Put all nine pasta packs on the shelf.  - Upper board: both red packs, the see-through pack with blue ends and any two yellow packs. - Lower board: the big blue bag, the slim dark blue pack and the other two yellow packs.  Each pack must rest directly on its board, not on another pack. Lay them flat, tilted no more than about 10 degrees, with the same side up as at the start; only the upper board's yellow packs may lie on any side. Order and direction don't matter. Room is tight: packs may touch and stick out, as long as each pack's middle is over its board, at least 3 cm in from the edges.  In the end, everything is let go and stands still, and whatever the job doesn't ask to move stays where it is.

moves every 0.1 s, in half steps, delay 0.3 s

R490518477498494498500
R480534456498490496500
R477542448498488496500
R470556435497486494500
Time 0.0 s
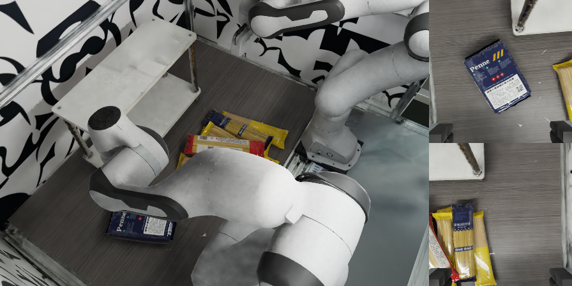C557 R528711481499600500555500584078e625629417 L443715357500600497559502581078e537629292

R468562431497486494500
R465568424497486494500
R465570422497486494500
R465572420497484494500
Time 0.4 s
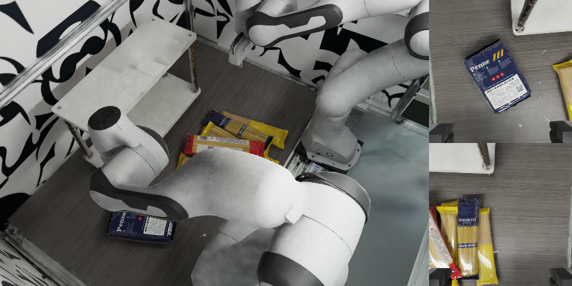C557 R525715475501600500549499587078e624628418 L443715357500600497559502581078e537629292

R465572420497484492500
R465572420497486492500
R465572420497486492500
R465572422495486491500
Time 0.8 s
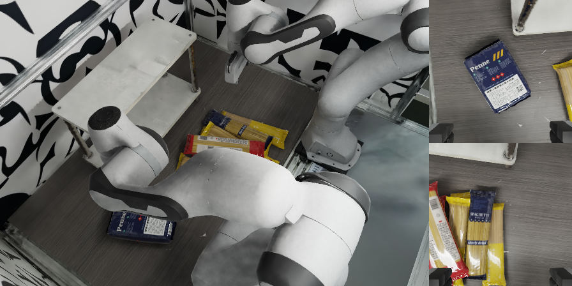C557 R521724464505600499540499592078e620626422 L443715357500600497559502581078e537629292

R467572423495486493500
R467572421495486493500
R467572421497486492500
R465572420497486492500
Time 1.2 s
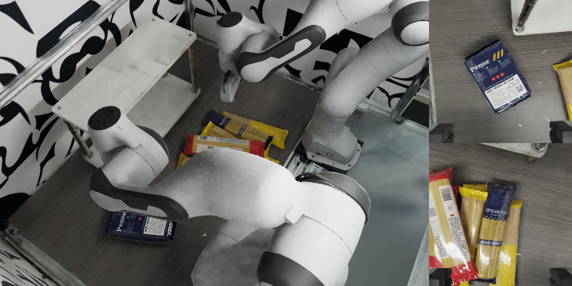C557 R516733453508600499531498595078e612624425 L443715357500600497559502581078e537629292

R464570418495488491500
R463566422495488491500
R470554441495492493500
R473548449497494494500
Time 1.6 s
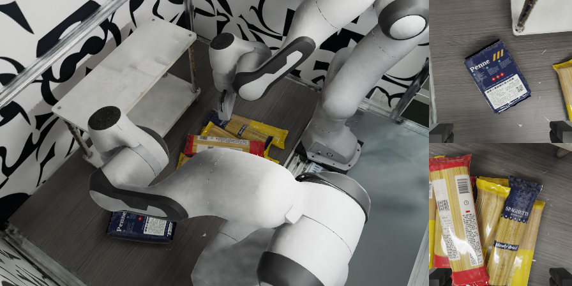C557 R513742442512599499522498597078e603622428 L443715357500600497559502581078e537629292

R476542456496496496500
R478538460498496496500
R482534462498496496500
R485530468
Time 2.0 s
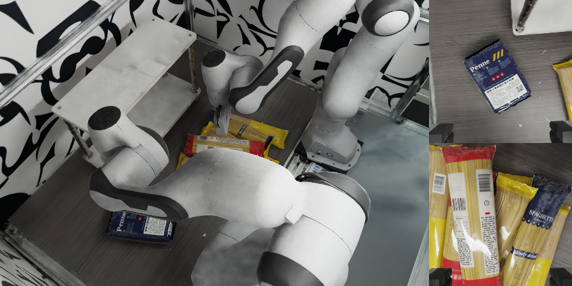C557 R509749434515599498516499599078e592622431 L443715357500600497559502581078e537629292

R486526475500496498500
R488522477
R488522479
R490520479500498498500
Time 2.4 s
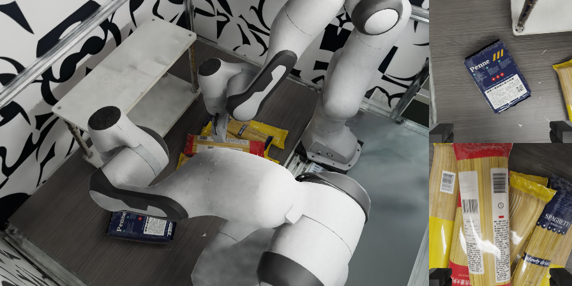C557 R507753429516599497514501599078e586623432 L443715357500600497559502581078e537629292

R490520479
R491516485
R493514489
R495512491
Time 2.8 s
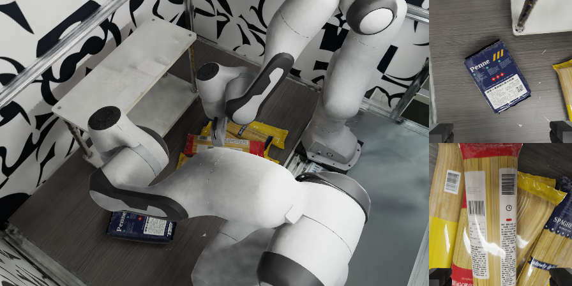C557 R506755427517599497512501599078e584623432 L443715357500600497559502581078e537629292

R495510493
R495508493
R497508494
R497506494
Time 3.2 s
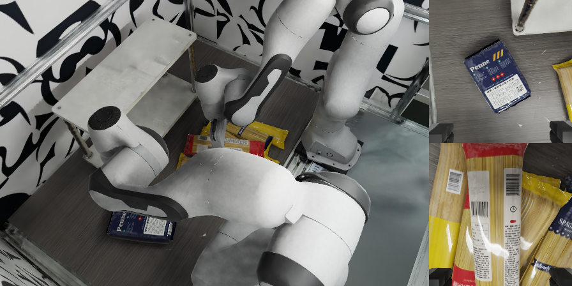C557 R506756426517598497512501599078e582623433 L443715357500600497559502581078e537629292

R498506496
hold
hold
hold
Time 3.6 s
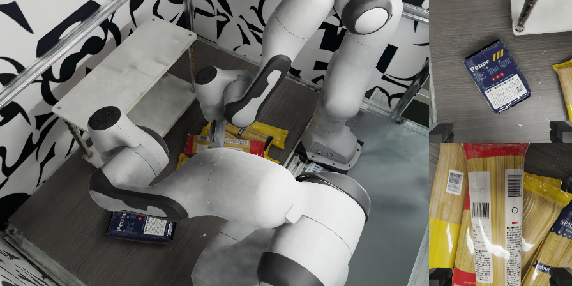C557 R505756425517598497512501599078e581623433 L443715357500600497559502581078e537629292

hold
hold
R500518500502498500500
R498538498
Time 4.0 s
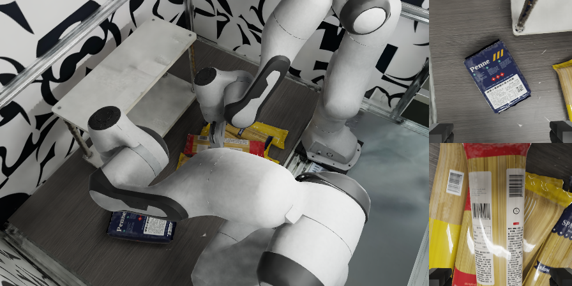C557 R505757425517598497512501599078e580624433 L443715357500600497559502581078e537629292

R499566494
R499582492
R501572492
R505564494
R504554498
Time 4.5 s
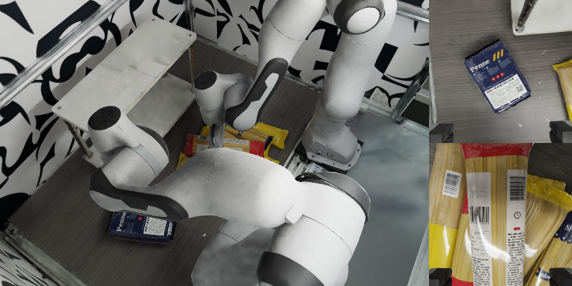C557 R504761425516599499511499599078e576625434 L443715357500600497559502581078e537629292

R502534502
R500526504
R499520506
R499518506
